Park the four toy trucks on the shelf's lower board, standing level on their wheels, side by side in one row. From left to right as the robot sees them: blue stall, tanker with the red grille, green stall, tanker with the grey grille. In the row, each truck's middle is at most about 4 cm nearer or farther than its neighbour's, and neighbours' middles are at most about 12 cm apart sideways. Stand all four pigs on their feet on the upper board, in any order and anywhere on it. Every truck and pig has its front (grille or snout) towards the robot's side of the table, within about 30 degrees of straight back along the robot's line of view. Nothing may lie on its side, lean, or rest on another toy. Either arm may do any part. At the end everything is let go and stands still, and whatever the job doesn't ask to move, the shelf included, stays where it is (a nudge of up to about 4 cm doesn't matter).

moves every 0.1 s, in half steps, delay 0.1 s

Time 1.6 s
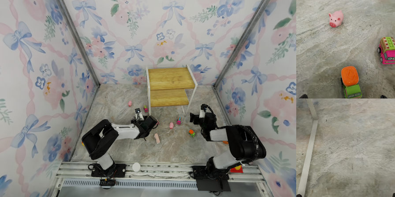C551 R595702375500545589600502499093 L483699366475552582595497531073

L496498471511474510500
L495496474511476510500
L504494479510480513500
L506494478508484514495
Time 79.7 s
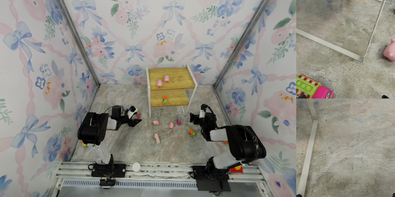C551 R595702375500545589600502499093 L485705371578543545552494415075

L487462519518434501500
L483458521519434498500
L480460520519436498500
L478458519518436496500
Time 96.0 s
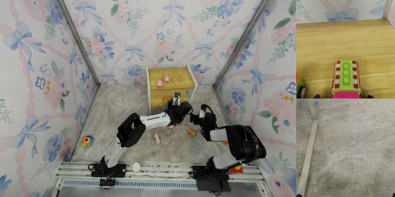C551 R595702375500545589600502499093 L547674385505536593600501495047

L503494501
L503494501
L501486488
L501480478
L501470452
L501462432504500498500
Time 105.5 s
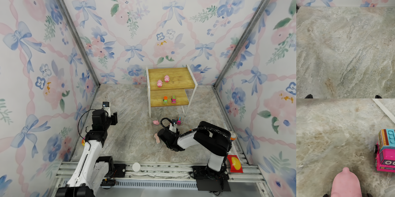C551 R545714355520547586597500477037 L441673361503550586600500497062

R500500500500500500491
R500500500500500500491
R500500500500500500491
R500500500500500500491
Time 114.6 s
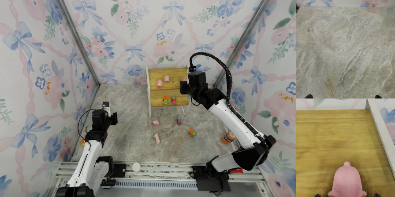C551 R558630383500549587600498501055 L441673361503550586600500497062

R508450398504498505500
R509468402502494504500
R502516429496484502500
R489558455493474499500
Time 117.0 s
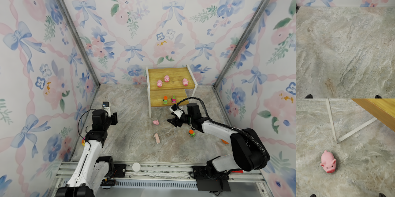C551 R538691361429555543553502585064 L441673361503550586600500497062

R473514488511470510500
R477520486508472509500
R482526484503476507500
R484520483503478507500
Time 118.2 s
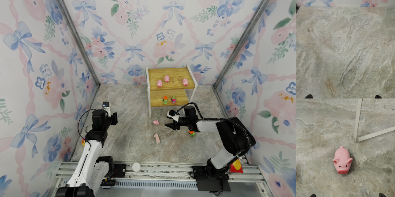C551 R534701359418549529532498595064 L441673361503550586600500497062

R493498490498492505500
R493498490497494503500
R495500489495494504500
R495500489495494502500
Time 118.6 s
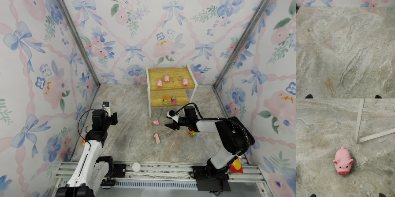C551 R533701359417548529531497595064 L441673361503550586600500497062

R496502491495496502500
R497502493
R499502494
R500502496
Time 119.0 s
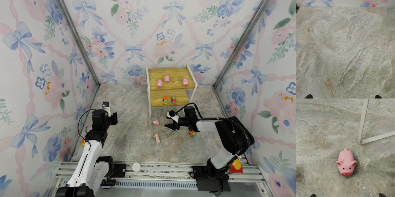C551 R533701358416547527529498596064 L441673361503550586600500497062

hold
hold
hold
hold
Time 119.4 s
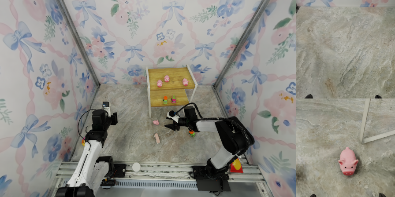C551 R533701357416547526529499596064 L441673361503550586600500497062

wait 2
R485502506
R473508512502498499500
R454516520
R439518529504498500500
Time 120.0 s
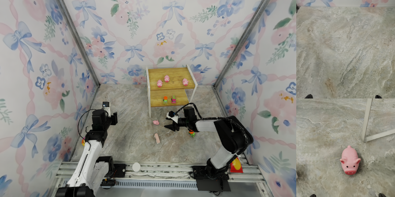C551 R532703357416548524528502596064 L441673361503550586600500497062

R436516534508500503500
R447514539510502502500
R463506536510504502500
R471504533510506502500
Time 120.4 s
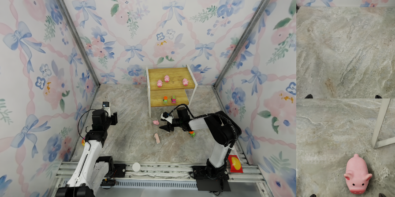C551 R523709358415549520525503597064 L441673361503550586600500497062

R473502529510506502500
R473506527510506502500
R478500525510504502500
R482498523510504502500
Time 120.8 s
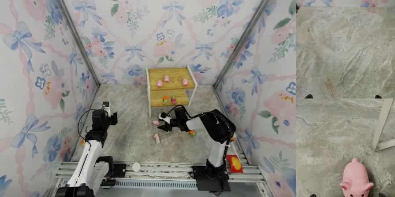C551 R520712359415549520525503597064 L441673361503550586600500497062

R482496523510504502500
R481500521510504502500
R483502521507504501500
R483502521507504501500
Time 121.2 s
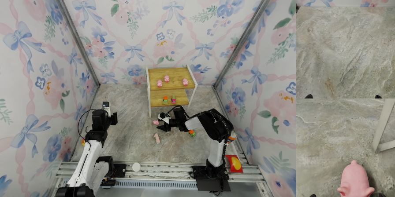C551 R519714360415549521525502597064 L441673361503550586600500497062

R482500523508506503500
R483496521510504502495
R487494519507504501495
R489494516507504501491
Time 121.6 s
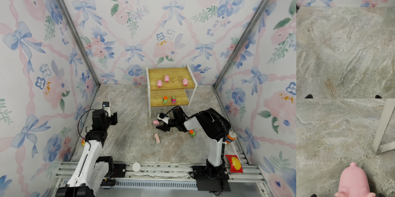C551 R518715361415548521525502597061 L441673361503550586600500497062

R491494515506504499491
R491496515506504499491
R491494515504504500491
R492494512505504502491
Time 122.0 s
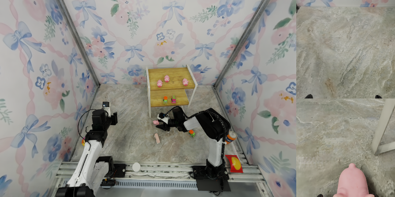C551 R518715361415548522526501597048 L441673361503550586600500497062

R496494511505502502491
R498496505503502501491
R499498503500500500491
R498500501500500500491
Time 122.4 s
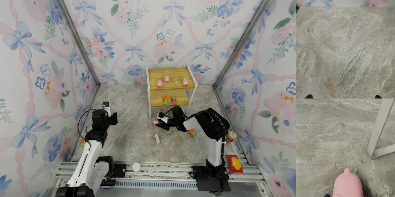C551 R517714363415547524527499596037 L441673361503550586600500497062

R500500500500500500491
R501502497500500500491
R501500497500500500491
R501502497500500500495
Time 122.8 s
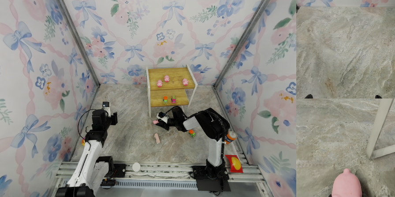C551 R517714363415547524527499596028 L441673361503550586600500497062

R501502497500500500495
R501502497500500500495
R501502497500500500506
R501502497
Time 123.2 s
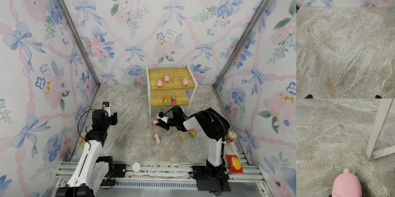C551 R517714363415547525527499596028 L441673361503550586600500497062

R501504497
R503504497
R503504497
R503504497
R503504497
R501504497
hold
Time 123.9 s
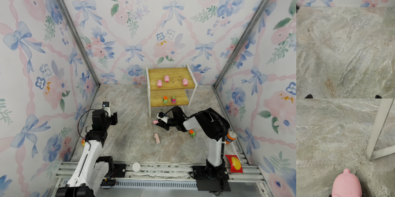C551 R517714363415547525527499596028 L441673361503550586600500497062

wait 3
R502480499
R502462499
R508430499497502499500
R513400501500504500500
R524366505501512502500
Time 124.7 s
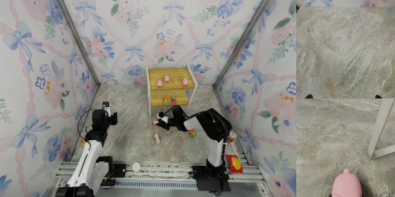C551 R517711362416548524527500596028 L441673361503550586600500497062

R534354509500518500500
R542352510497526499500
R548352514495532498500
R553352516495536498500
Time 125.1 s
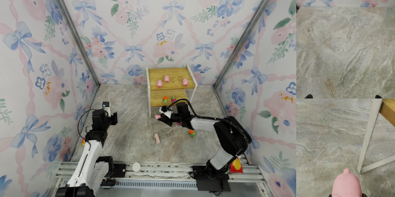C551 R520689362417546531534498594028 L441673361503550586600500497062

R555352515494538496500
R557354514492540497500
R558354512492540497500
R558354507492542497500
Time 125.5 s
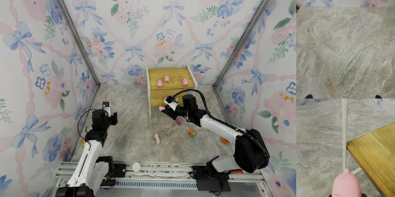C551 R526666364423545544549497587028 L441673361503550586600500497062

R559354505493544499500
R551354497493546499500
R542356492496548500500
R531364486496548502500
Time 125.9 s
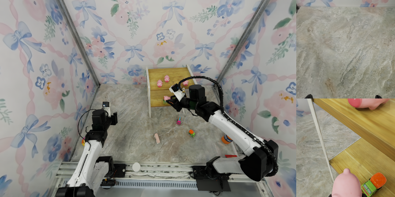C551 R532644367433546558565499576028 L441673361503550586600500497062

R527372482498548501500
R531384486499554503500
R532396493499556503500
R538424503496560500500
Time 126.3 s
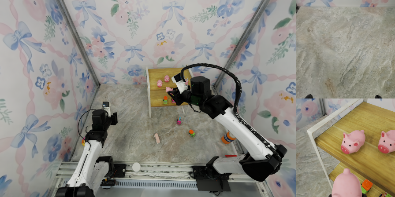C551 R531624364445544571579499562028 L441673361503550586600500497062

R544446511495564498500
R554466513495566498500
R561474515497568499500
R563482514500562500500
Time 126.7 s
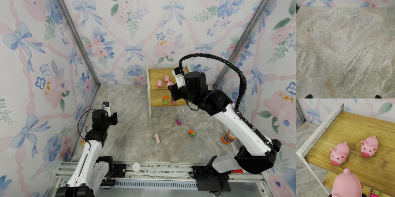C551 R532617365465546581592500540028 L441673361503550586600500497062

R560484513501556502500
R555486511503548501500
R546480506505538502500
R541480504505532502500
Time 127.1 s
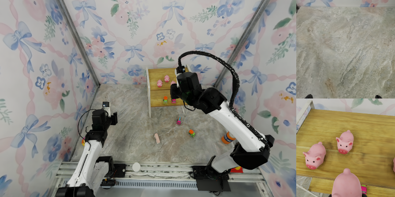C551 R537619368486549586599499517028 L441673361503550586600500497062

R538478503505528502500
R537480504505528502500
R531480502505522502500
R527478497505516502500
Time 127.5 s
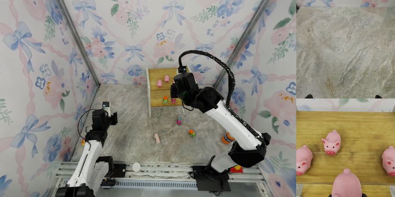C551 R540619369495549587600499507028 L441673361503550586600500497062

R524474496505510502500
R522470495507508501500
R520470496507508501500
R520470496507506501500
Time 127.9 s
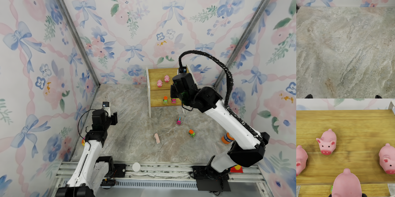C551 R541621369498550587600499503028 L441673361503550586600500497062

R515474495505506502500
R511484495
R509490496
R505496496
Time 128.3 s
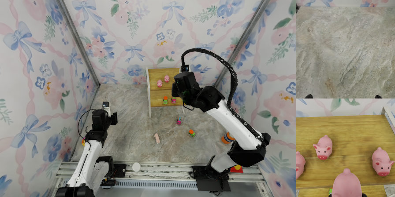C551 R542617369500547588600500500028 L441673361503550586600500497062

hold
hold
hold
hold
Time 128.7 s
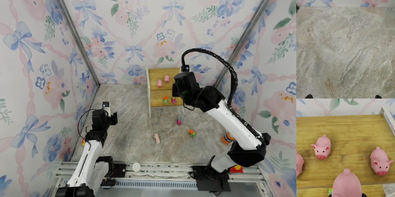C551 R543617369501547588600499499028 L441673361503550586600500497062

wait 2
R499508518
R498518536
R499530557
R496542570
R491546563
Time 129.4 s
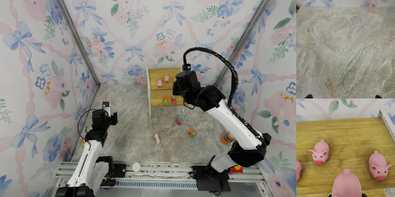C551 R544617371501546589600501498028 L441673361503550586600500497062

R480552559498494495500
R478552554498492495500
R480550550498494496500
R484542542497494497500
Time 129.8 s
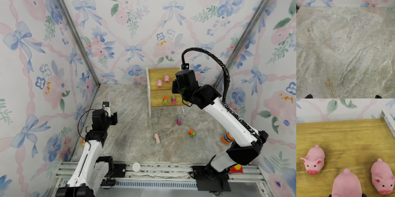C551 R545621378502546589600501498028 L441673361503550586600500497062

R485542535497496497500
R486542532497496497500
R487546530497496497500
R490548531496496495500
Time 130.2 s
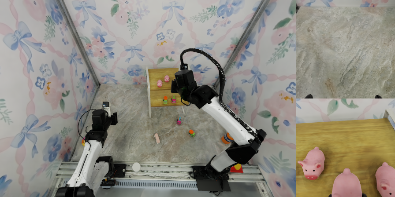C551 R544623380501545589600502498028 L441673361503550586600500497062

R490546531496496495500
R489544529497496497500
R488540527
R489538525497496497500
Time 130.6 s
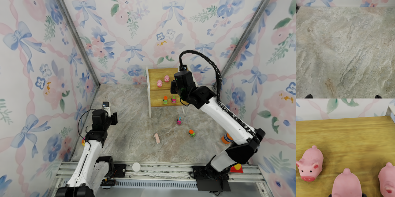C551 R544626382501546589600501498028 L441673361503550586600500497062

R490532522497496497500
R492532521496496495500
R494532520496496495500
R494532520496496495500
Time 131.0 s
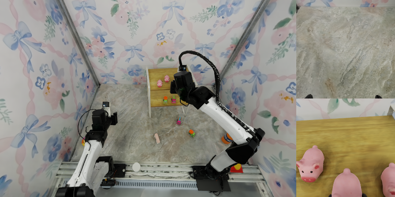C551 R543626382500545589600502499028 L441673361503550586600500497062

R492530517496498495500
R491520510
R495506504
hold
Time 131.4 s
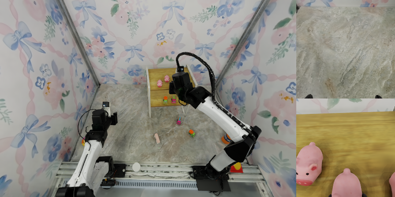C551 R543630385500547588600500500028 L441673361503550586600500497062

hold
hold
R502500499500500500528
R502500499500500500528
